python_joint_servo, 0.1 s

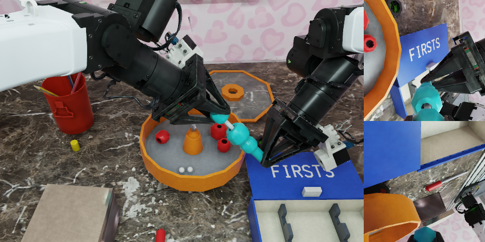R joints 11 109 86 -84 -39 103, 272 -147 131, -34 59 -74, -91 1 42, 15. L joints -38 104 90 -39 36 -41, 305 -56 207, 2 -77 -64, -17 -63 76, 25. Camera -56 19 543, 71 -4 -70, -6 -100 0
right.servo_j([0.190, 1.909, 1.504, -1.458, -0.688, 1.805])
right.gripper.move(0.015)
left.servo_j([-0.659, 1.816, 1.570, -0.673, 0.637, -0.718])
left.gripper.move(0.025)

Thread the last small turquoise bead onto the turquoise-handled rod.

right.gripper.move(0.000)
left.servo_j([-0.662, 1.819, 1.564, -0.666, 0.628, -0.721])
left.gripper.move(0.015)
